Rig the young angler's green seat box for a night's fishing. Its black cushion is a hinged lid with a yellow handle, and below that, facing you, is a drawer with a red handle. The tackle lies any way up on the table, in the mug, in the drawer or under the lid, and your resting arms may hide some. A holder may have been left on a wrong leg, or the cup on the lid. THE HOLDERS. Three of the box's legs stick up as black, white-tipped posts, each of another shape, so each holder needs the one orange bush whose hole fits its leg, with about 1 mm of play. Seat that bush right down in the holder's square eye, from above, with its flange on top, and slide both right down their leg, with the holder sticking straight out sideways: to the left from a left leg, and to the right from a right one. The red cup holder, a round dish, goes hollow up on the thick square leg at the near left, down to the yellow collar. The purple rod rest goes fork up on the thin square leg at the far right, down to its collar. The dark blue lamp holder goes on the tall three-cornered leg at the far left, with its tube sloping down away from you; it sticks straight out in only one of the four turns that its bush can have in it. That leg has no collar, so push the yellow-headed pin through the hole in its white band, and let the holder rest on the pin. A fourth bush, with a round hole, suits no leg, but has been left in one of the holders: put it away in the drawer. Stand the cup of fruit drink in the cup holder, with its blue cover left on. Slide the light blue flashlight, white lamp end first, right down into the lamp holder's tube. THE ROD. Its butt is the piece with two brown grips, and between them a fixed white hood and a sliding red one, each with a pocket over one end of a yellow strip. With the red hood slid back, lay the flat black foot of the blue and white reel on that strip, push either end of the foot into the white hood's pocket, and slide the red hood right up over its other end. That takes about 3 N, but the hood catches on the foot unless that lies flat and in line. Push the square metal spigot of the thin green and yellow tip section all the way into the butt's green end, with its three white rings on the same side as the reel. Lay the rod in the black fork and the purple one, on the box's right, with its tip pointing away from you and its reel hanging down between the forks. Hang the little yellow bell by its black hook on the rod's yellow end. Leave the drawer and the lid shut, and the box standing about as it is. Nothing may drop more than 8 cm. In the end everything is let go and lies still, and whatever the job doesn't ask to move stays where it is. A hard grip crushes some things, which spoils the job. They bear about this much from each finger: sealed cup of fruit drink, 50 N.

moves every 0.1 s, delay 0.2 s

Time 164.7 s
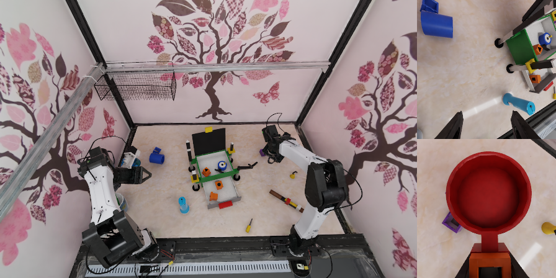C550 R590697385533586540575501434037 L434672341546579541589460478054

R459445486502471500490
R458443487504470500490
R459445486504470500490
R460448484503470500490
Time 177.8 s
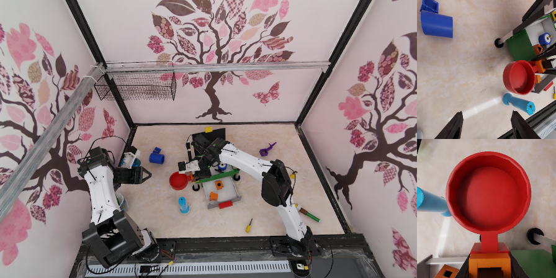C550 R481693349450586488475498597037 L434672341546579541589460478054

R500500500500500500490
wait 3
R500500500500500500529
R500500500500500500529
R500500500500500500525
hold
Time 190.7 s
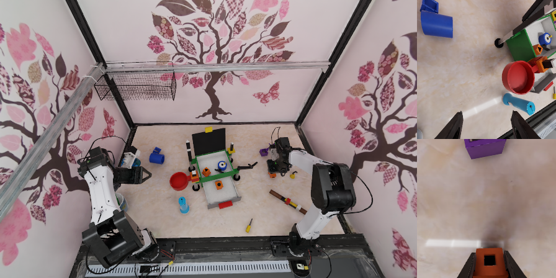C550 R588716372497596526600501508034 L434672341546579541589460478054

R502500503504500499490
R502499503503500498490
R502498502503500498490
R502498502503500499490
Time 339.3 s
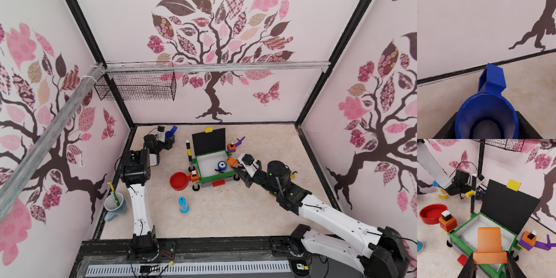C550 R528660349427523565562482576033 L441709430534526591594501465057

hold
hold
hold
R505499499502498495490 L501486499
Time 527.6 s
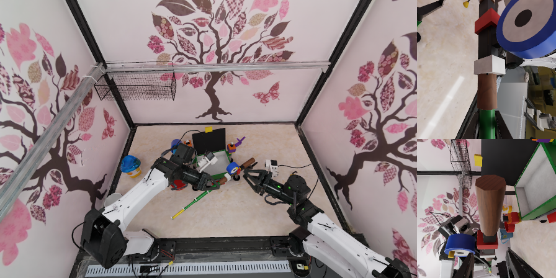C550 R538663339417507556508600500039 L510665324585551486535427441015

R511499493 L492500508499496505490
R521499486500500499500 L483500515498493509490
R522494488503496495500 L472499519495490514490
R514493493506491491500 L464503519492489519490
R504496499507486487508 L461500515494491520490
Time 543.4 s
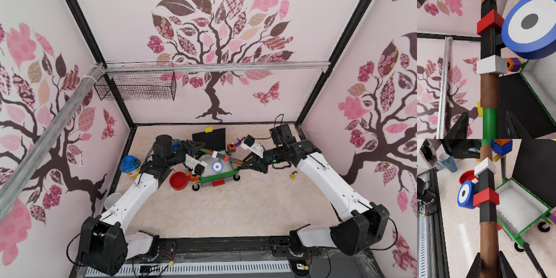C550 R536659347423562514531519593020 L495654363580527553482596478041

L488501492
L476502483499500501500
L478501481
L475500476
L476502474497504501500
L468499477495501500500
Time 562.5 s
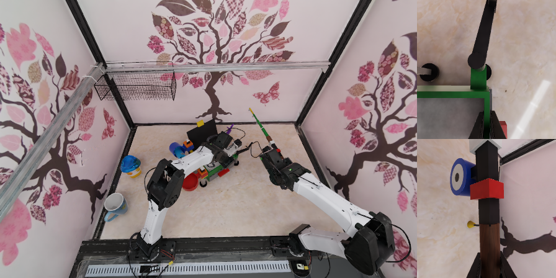C550 R590675357551558563565425516020 L530700376545583532557500418005

L496498465498516501496
L495498461498518502496
L495498460497518502496
L494499458497519502496
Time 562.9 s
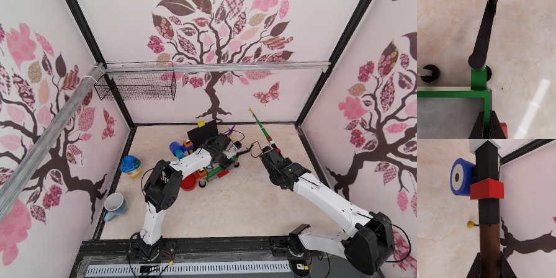C550 R590675357551558563565425516020 L530700373548582530553501415005

L494499458497519502496
L493499457497519502496
L491500456496519502496
L490500457496518503496
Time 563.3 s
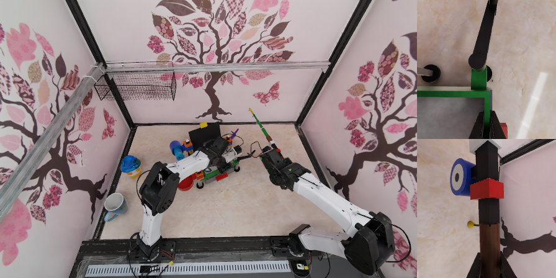C550 R590675357551558563565425516020 L529700367551582525543501410005

L489501458495517503496
L490501463495514503496
L490501465495513504496
L490502466495512504496
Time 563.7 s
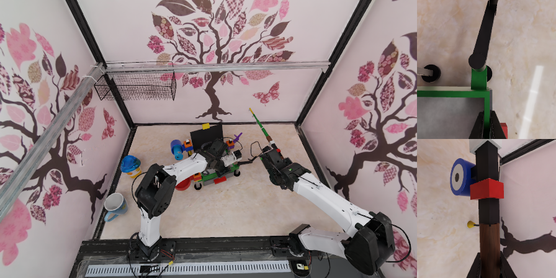C550 R590675357551558563565425516020 L527700361554582520533501406005

L490502469495510504496
L491502470495510504496
L492502473495508504496
L493501476495507503496
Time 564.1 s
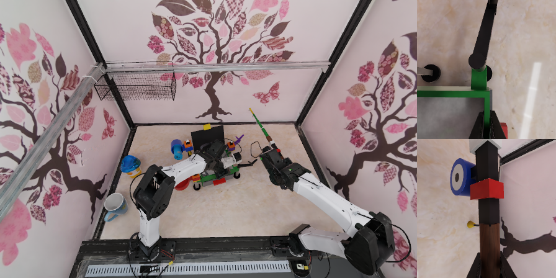C550 R590675357551558563565425516020 L527700359554582518529501404005

L494501479496506503496
L495501482497505503496
L497501485497505503496
L497501486497504503496
L497501486497504503496
L497501486497504503496
L497501486497504503496
L497501486497504503496
L497501486497504503496
L498501487498504503496
L498501488498504502496
L498500489498503502496
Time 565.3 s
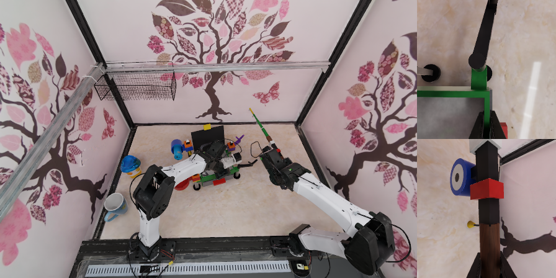C550 R590675357551558563565425516020 L527700359554582517529501404005

L498501491498503502496
L498501492
L499501493
L499501494
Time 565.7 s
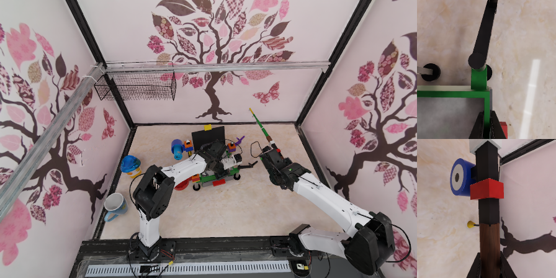C550 R590675357551558563565425516020 L526700357553583516527501404005

L499501495
L499500496
L499500497
L499501497
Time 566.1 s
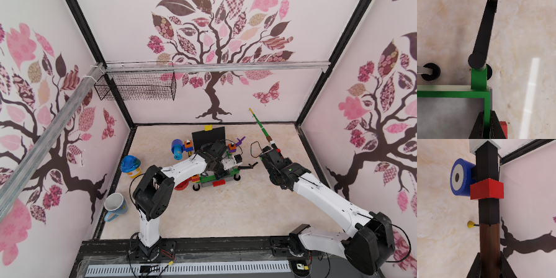C550 R590675357551558563565425516020 L526700356553584515525501403005

L499500498
L500501498
L500500499
L500501500500500500496
L500501500500500500532
L500501501500499500532
L501500503501499499522
L501496514503497496500
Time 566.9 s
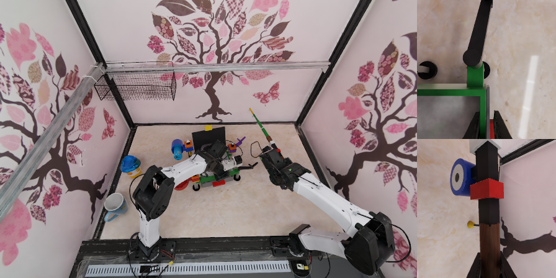C550 R590675357551558563565425516020 L526701354551585512523500403024

L501495515503496496500
L501495515503496495500
L503495514503496495500
L503495513503497496500
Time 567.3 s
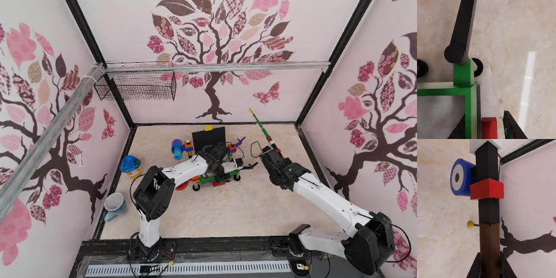C550 R590675357551558563565425516020 L526701352549586510522499402036

L502496511503497496500
L502497508502498497500
L502499505
L501499502
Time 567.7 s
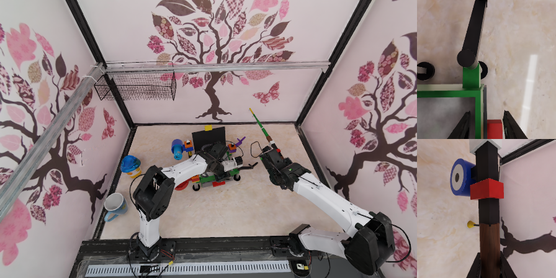C550 R590675357551558563565425516020 L526700354552585513523501403036

hold
hold
L499501499
L499501499
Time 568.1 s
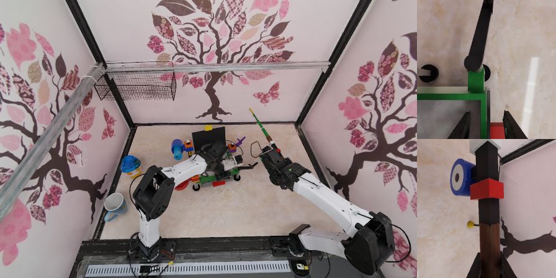C550 R590675357551558563565425516020 L527700355553584514524501403036

L499501499
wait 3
L487485497499499500500
L476468495498498499500
L468455494499497499500
L468450492500496499500
L477462498502490499521
L486474505503484499521
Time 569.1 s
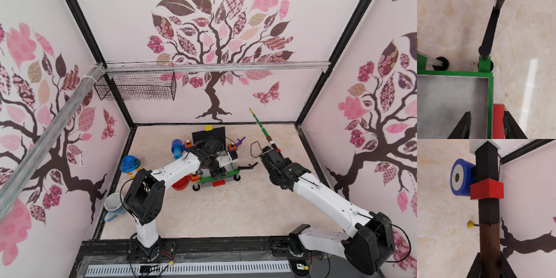C550 R590675357551558563565425516020 L519690355554583517529501404036

L493483511505478498511
L496490514505474499500
L496488519507472498500
L497482523509472496500
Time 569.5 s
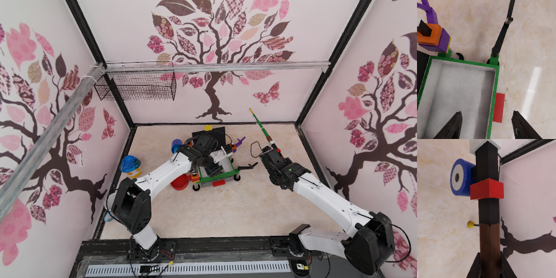C550 R590675357551558563565425516020 L514681356553580527542502409056

L495476526510471495500
L493471528511470494500
L494469528511470494500
L495466529512470493500
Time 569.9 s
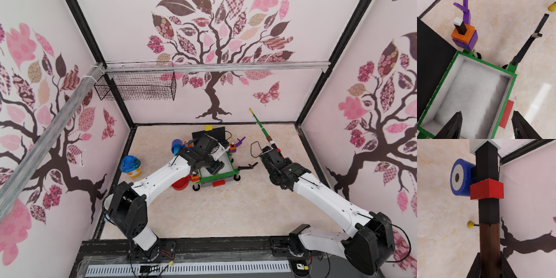C550 R590675357551558563565425516020 L513678360546577544564506423056

L496468531512469494500
L496470532511469494500
L494474530510469496500
L491480528509469497500
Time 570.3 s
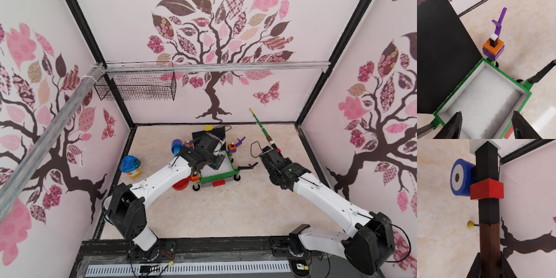C550 R590675357551558563565425516020 L512671366535572560582507443056

L490483525508469498500
L489482524508468498500
L489480524509468498500
L488480523509468498500
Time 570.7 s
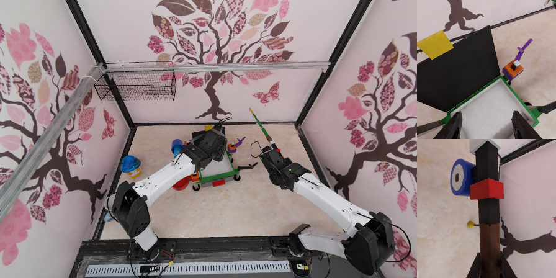C550 R590675357551558563565425516020 L510664373521565573595506468056

L486482521508468499500
L485483520508469499500
L485484518508471500500
L486487515507472501500
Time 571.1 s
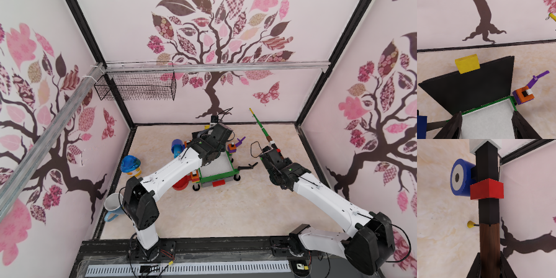C550 R590675357551558563565425516020 L509656381503558581600501496056

L489494514505479502500
L491501512504486504500
L492508509502492505500
L494507510502494505500
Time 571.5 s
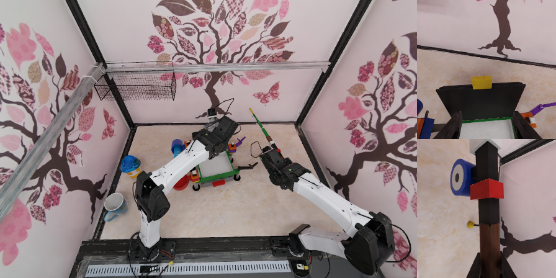C550 R590675357551558563565425516020 L507651387487553584598496518056

L496507512502495504500
L496508514502495504500
L497507516503495504500
L498504513503496503500
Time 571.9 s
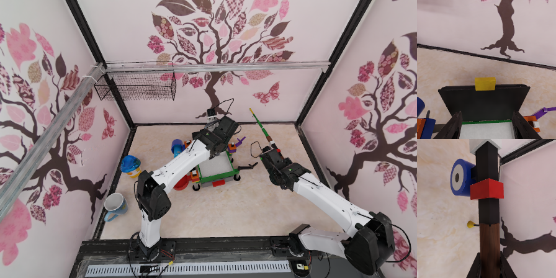C550 R590675357551558563565425516020 L506652387484553583598497520056

L499502510503496503500
L499500508503497503500
L500500507503497504500
L500501507503497504500
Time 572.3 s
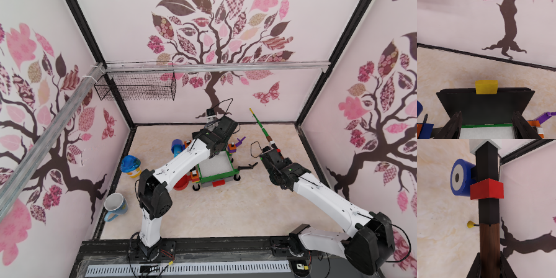C550 R590675357551558563565425516020 L505653389483553583598497521056

L499501507503497504500
L500501506502497503500
L500500504502498502500
L500498502
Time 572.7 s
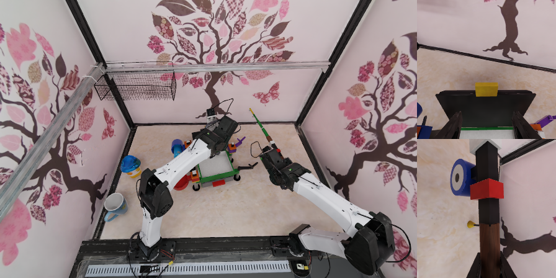C550 R590675357551558563565425516020 L505654390481552584597498523056

hold
hold
hold
hold
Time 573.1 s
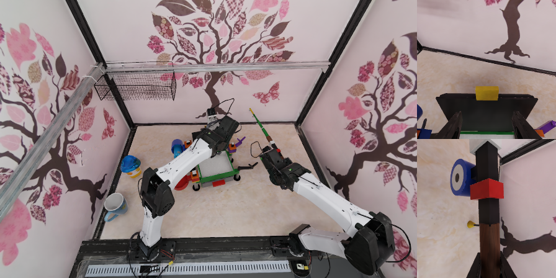C550 R590675357551558563565425516020 L505653392479550584597499525056

L498507508
L496512515499501500500
L496514517
L496519518
L499520516497502501500
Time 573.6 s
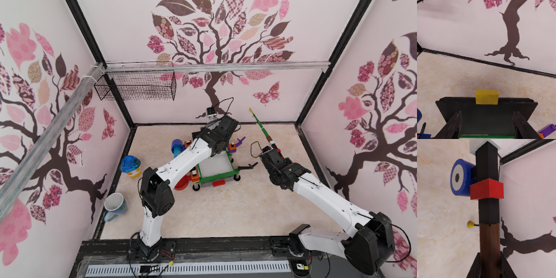C550 R590675357551558563565425516020 L504653394479548585597498525056

L500519514497503500500
L500517512497503500500
L500514510498502499500
L501515509498502499500
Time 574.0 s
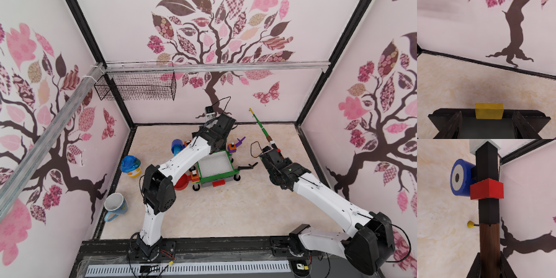C550 R590675357551558563565425516020 L503656398478548585597499526056

L501516509497502500500
L500516510497502500500
L500516509497502500500
L501512506498502499500
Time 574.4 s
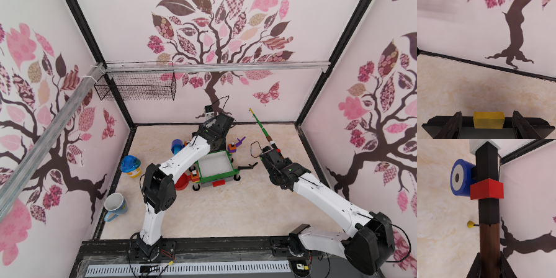C550 R590675357551558563565425516020 L502657401478548585597499525056

L502509504498502499500
L502508502498502499500
L502509501498502499500
L502509501498502499500
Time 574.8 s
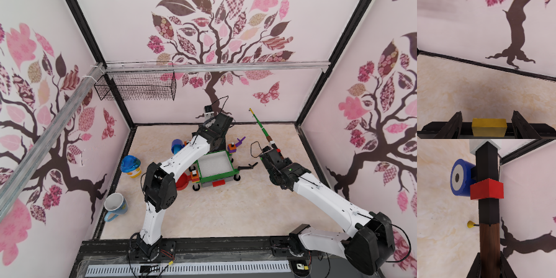C550 R590675357551558563565425516020 L502658403478548585597499525056

L501509501497502499500
L501509501497501500500
L500507501
L500506500
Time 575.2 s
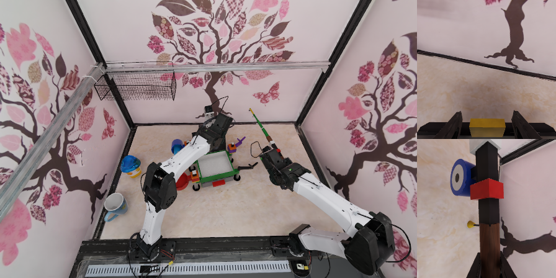C550 R590675357551558563565425516020 L502659403479549585597499524056

L500503499
hold
hold
hold
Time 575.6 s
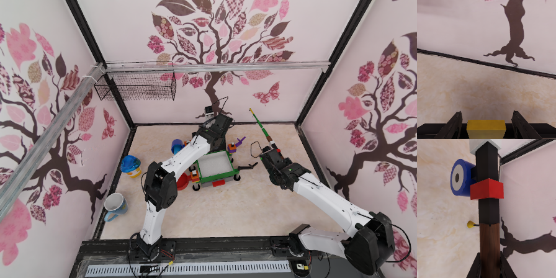C550 R590675357551558563565425516020 L502661403480550584597499524056

L499499499500500500476
L500498500501500499476
L500498500501500499488
L499498500
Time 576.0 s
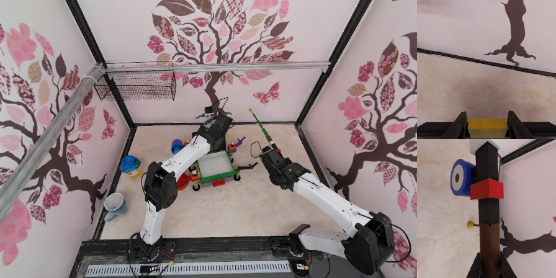C550 R590675357551558563565425516020 L502661403480551584597500524041

L499498500
L499498500
L499498500
L499498500
L499498500
L499498500
hold
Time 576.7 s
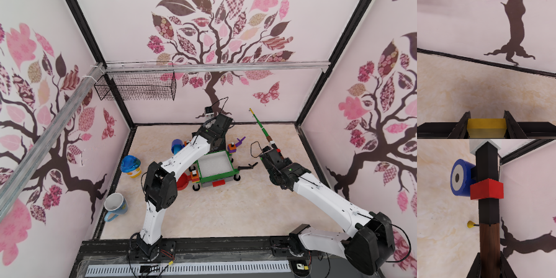C550 R590675357551558563565425516020 L502661403480551584597500524036

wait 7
L502492490
L505485480502499499500
L507483470
L505481463
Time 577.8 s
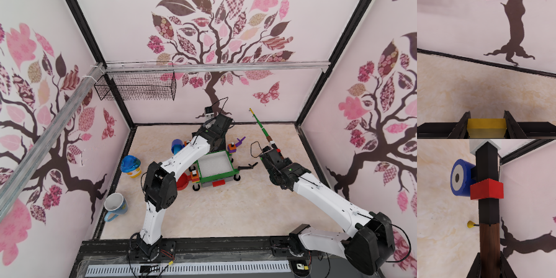C550 R590675357551558563565425516020 L502661403480550584597500523036

L506483459
L506485459
L506488459
L506491459502498500500
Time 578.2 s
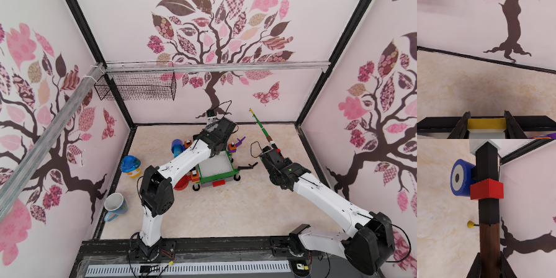C550 R590675357551558563565425516020 L505659394480550584597499523036

L505494459503498500500
L505496459503498500500
L505499460503498500500
L504501462503498500500
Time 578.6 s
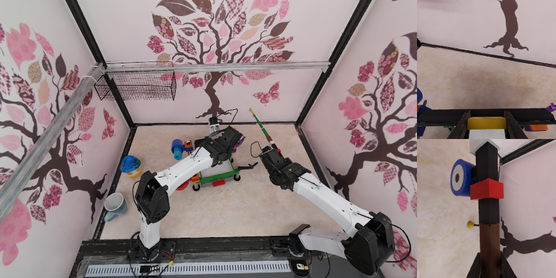C550 R590675357551558563565425516020 L508659382481549585597500523036

L504504463504498500500
L504506464504498499500
L504509466504497499500
L503510468504497499500
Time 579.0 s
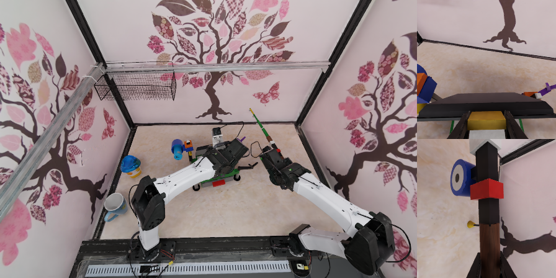C550 R590675357551558563565425516020 L510662373481548585598500522036

L505513471504497498500
L506516472505498497500
L507522475504498498500
L508528477503498499500
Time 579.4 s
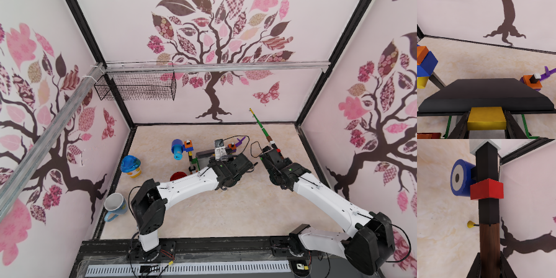C550 R590675357551558563565425516020 L512669363480546586597500522036

L506520485502498499500
L506523485503498500500
L506528485503498500500
L506536483503498500500
